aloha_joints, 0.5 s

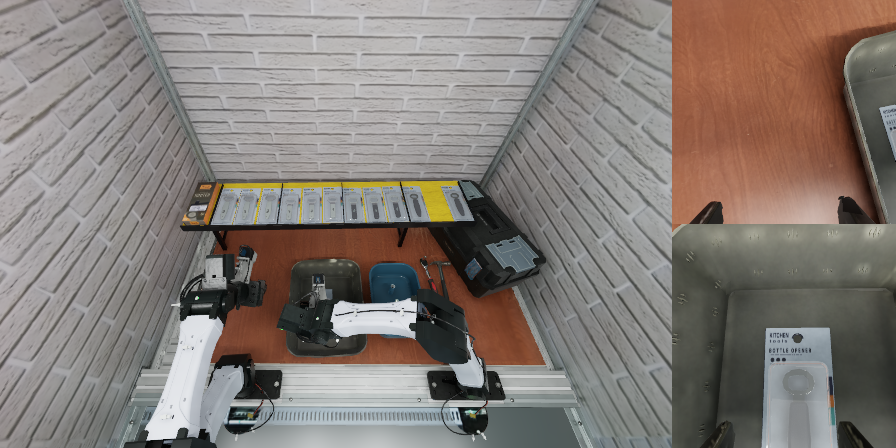R joints 77 120 89 -44 39 70, 203 107 81, 65 5 -76, 5 -100 -3, 60. L joints 4 47 42 -52 8 10, 224 296 161, 56 -11 -82, -18 -98 1, 60. Camera -124 61 886, 63 -1 -78, 0 -100 1
[0.064, 0.813, 0.737, -0.903, 0.144, 0.169, 0.68, 1.347, 2.099, 1.551, -0.764, 0.678, 1.215, 0.69]

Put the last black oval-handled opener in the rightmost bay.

[0.065, 0.812, 0.737, -0.903, 0.144, 0.169, 0.68, 1.351, 2.137, 1.490, -0.715, 0.708, 1.224, 0.68]
